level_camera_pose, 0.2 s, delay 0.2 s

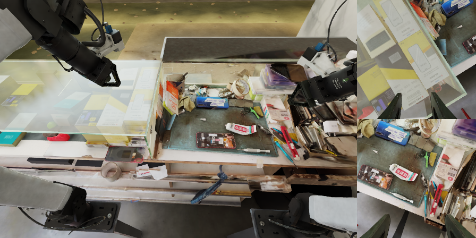R 353 325 342, -16 88 44, 95 2 30, 73. L -207 291 397, 25 88 40, 83 2 -56, 41. Camera 573, -2 77 64, 100 2 0
R588581336484588544595502530073 L448573349525588540583502444041

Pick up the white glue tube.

R582595339462585537573502568072 L481583356545588519538500408040
